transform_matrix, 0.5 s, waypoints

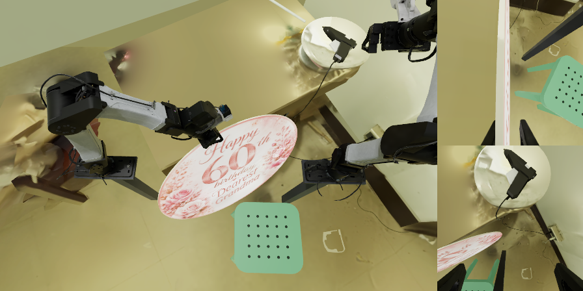R 275 -442 314, 48 0 -88, 3 -100 2, 95. L 116 3 25, 11 -56 -82, -84 -49 22, 23. Camera -224 -14 839, 35 2 -94, 2 -100 -1
right matrix: 0.877 0.026 0.480 0.275 0.030 -1.000 -0.002 -0.442 0.480 0.016 -0.877 0.314; gripper: 0.095
left matrix: 0.527 -0.842 0.114 0.116 -0.665 -0.492 -0.562 0.003 0.530 0.220 -0.819 0.025; gripper: 0.023

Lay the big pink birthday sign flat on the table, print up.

left matrix: 0.521 -0.842 0.143 0.106 -0.654 -0.501 -0.567 -0.018 0.549 0.202 -0.811 0.016; gripper: 0.020
